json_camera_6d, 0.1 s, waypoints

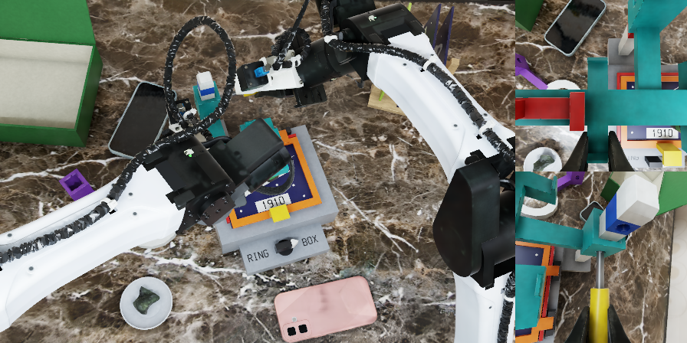R 3 -128 815, -71 18 68, -27 -96 -2, 17. L -84 20 760, -17 -5 99, 95 -26 15, 18. Camera 850, 4 -40 -92
{"right": {"position": [0.003, -0.128, 0.815], "rotation": [-0.650, 0.202, -0.732, -0.271, -0.962, -0.024], "gripper": 0.017}, "left": {"position": [-0.084, 0.020, 0.760], "rotation": [-0.248, -0.965, -0.086, 0.954, -0.259, 0.149], "gripper": 0.018}}

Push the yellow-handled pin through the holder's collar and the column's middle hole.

{"right": {"position": [-0.024, -0.119, 0.813], "rotation": [-0.622, 0.212, -0.754, -0.288, -0.957, -0.032], "gripper": 0.000}, "left": {"position": [-0.083, 0.020, 0.761], "rotation": [-0.246, -0.966, -0.085, 0.955, -0.256, 0.148], "gripper": 0.000}}
